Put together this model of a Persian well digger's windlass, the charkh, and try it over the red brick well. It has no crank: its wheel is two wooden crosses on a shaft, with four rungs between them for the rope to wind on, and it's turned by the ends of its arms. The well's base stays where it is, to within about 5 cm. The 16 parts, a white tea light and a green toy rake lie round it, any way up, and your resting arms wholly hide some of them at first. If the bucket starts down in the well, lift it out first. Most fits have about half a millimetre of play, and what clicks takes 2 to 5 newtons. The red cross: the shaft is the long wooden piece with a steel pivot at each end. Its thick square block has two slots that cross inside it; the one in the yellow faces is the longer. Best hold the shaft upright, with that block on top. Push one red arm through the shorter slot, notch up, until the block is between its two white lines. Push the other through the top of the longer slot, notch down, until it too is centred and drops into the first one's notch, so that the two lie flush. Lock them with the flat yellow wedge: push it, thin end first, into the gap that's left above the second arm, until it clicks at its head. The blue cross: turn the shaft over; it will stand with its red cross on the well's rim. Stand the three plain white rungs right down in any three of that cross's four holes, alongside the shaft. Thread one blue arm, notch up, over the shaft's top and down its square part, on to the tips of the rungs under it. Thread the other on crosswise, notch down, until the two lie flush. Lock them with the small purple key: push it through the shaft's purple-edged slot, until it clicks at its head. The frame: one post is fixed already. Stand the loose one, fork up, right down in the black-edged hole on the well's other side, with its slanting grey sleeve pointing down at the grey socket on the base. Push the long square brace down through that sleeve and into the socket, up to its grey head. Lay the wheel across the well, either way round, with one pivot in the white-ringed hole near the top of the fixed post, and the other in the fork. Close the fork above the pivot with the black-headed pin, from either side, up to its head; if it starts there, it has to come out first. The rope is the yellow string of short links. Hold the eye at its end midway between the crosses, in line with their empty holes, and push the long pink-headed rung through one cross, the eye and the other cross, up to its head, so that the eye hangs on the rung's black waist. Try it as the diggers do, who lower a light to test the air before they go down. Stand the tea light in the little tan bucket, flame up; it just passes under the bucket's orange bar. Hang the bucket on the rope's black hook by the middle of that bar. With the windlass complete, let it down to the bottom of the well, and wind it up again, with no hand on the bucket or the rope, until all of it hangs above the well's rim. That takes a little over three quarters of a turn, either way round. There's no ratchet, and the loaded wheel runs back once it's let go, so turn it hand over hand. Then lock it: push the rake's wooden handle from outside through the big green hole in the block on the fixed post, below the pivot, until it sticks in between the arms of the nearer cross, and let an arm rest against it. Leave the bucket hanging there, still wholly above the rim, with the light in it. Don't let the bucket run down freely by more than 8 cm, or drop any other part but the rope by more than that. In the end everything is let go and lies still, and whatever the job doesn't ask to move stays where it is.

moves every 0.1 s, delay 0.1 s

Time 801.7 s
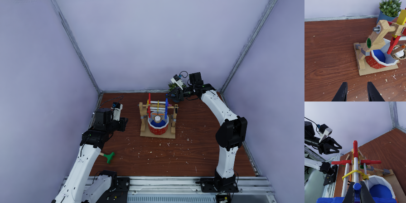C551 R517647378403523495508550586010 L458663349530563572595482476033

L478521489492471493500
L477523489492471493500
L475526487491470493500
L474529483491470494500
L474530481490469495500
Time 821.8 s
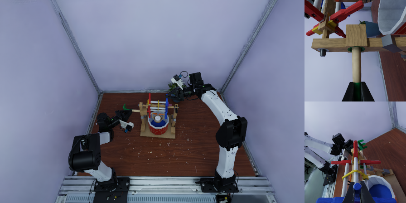C551 R517647378403524496508551586010 L464677374577503563498600498013

L513500501
L514500500500499499490
L514500500
L513499500
L512499500500500500490
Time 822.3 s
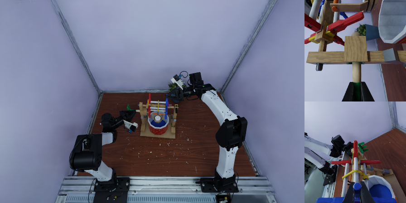C551 R517647378403524496508551586010 L470677373578503563498600498013

L508499501
L506499501
L507500501
L506500501
L506500501
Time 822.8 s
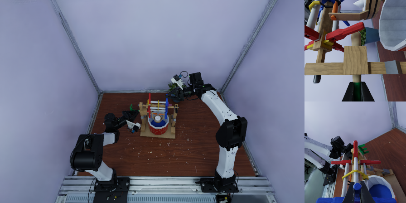C551 R517647378403524496508551586010 L474677373578503562498600498013

L505501500
L506501500500500499490
L504501500
hold
hold
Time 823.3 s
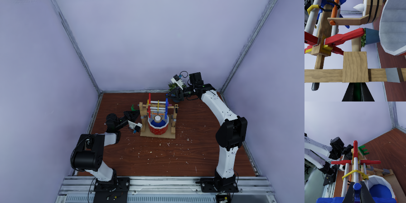C551 R517647378403524496508551586010 L476678373578503563498600498013

hold
hold
hold
hold
hold
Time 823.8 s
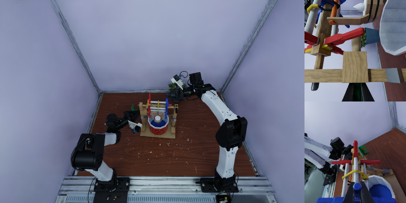C551 R517647378403524496508551586010 L476678373578502563499600498013

hold
R500499500506500500490
R500498499513500499490
R500496496519500498490
R501495494522501498490
R501496496519502498490
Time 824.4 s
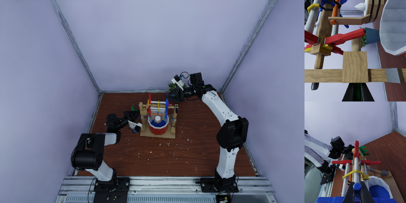C551 R517646377403523496507544590010 L476678373578502563499600498013

R500496496517502498490
R499497497515502498490
R499497496514502498490
R499497495513502497490
R500498494511501498490
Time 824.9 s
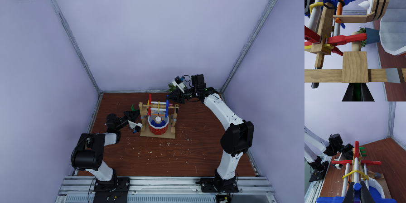C551 R518645374403525501508528596010 L476678373578502563499600498013

R500499496508501498490
R500499498506501498490
R500500499503501498490
R500499499503501499490
hold
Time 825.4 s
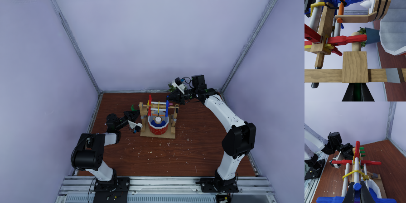C551 R518645373403525502508521597010 L476678373578502563499600498013

hold
hold
hold
hold
hold
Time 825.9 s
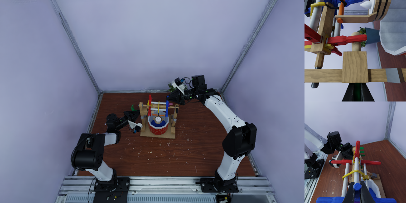C551 R517645373404526503509520598010 L476678373578502563499600498013

hold
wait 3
R500500500500500500516 L500500500500500500516
R500500500500500500516 L500500500500500500516
R500499500500500500513 L500500500500500500513
R499494499 L500495499
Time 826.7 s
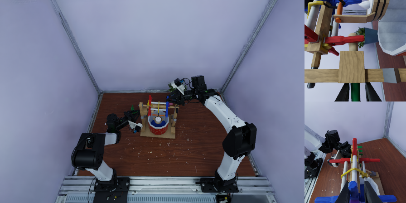C551 R518646373404528505511520597024 L476679373578503563499600496028

R499492499 L500495499
R499492499 L500495499
R499492499 L500495499
R499493499 L500495499
R499493499 L500495499
R499496499 L500496499
R499497499 L500496499
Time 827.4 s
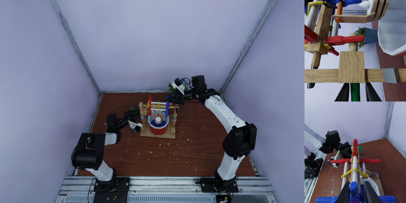C551 R518645373404528505510519598025 L476679373578503563499600496028

L500496499
L500496499
L500496499
L500496499
L500496499
L500496499
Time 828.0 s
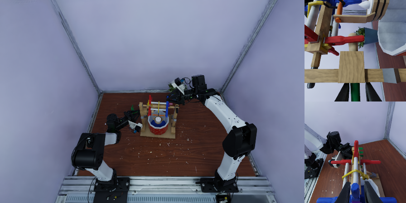C551 R518645373404527504509519598025 L476679373578503563499600496028

L500496499
L500496499
R510498500 L493498494501500500500
R521495499 L486500489500500500500
R531493494 L478501483
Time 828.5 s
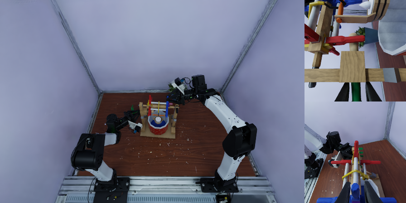C551 R518644373404527504509519598025 L476678372578502563499600498028

R539492491 L471508482497499501500
R539494483 L464516485493496501500
R535492477 L464519488492495500500
R524493477499497500500 L472521493490495500500
R520492478500497500500 L476524494489496499500
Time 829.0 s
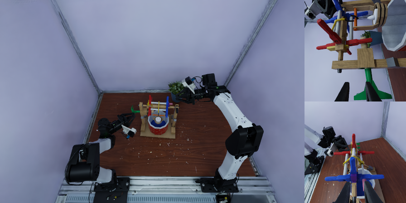C551 R532643372404527506511519598025 L469672362581498559498600506028

R518493479 L478522495489496499500
R518494481 L476523496488495499500
R517494483 L478522497488495499500
R511495485 L481522500488494499500
R508495486 L482523502487493498500
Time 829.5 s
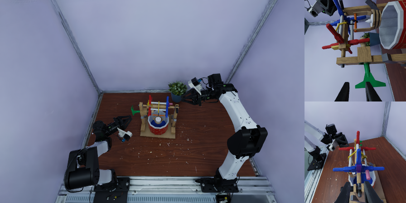C551 R539641369404528505510517598025 L465672358583498556497600507028

R507497488497498501500 L481523504487492498500
R508497489497499501500 L479523505487492497500
R509497490497499501500 L479522505488491497500
R509501491496499501500 L479522504488491497500
R506501493496499501500 L482521505488492497500
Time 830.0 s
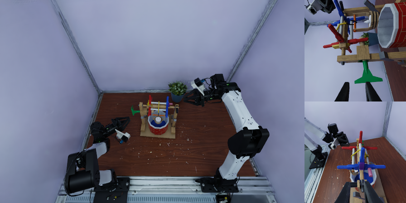C551 R541639366404528505509516598025 L462673356582499557497600507028

R504503494496499501500 L484519507489492497500
R502504496495499501500 L486520509488492497500
R502504497495500501500 L486520509488492497500
R502504498495500501500 L486520509488492497500
R502504498495500501500 L486520510488492497500
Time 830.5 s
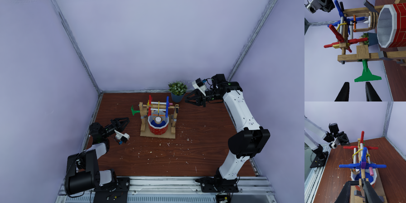C551 R542639365404528504509515598025 L461673355582499557497600506028

R501504498496500501500 L488519509489493498500
R501504499497500501500 L492516507491494498500
R500503500 L495512504494496499500
R500503500 L497507502497498499500
R500503500 L498503501
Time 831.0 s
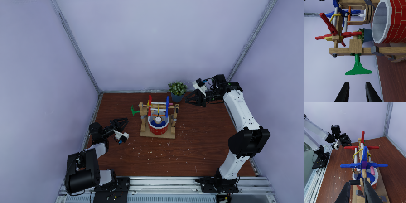C551 R543639364404527504509518598025 L458677357579503562499600497028

hold
L501497499
L501497499
L501497499
L501497499
L501497499
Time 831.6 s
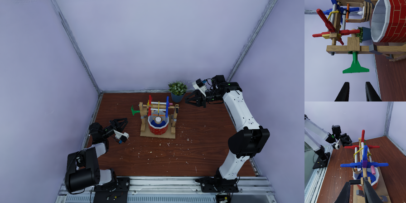C551 R543640364404527503509519598025 L457678357578504563499600496028

L501498499
L501498499
hold
hold
hold
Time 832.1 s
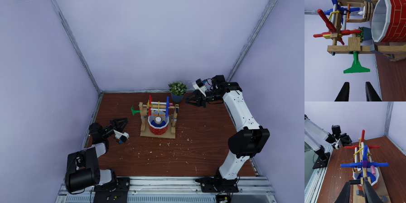C551 R542640364404527503509519598025 L457678357578503563499600496028

hold
hold
hold
hold
hold
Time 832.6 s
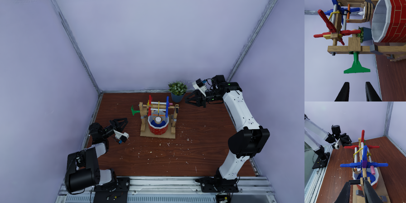C551 R542640364404527503509519598025 L457678357578503562499600496028

hold
hold
hold
hold
hold
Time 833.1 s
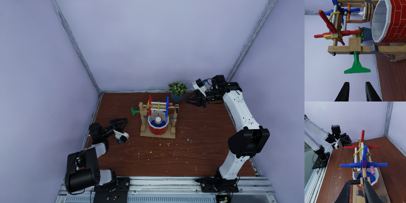C551 R542640364404527503509519598025 L458678357578503562499600497028

done
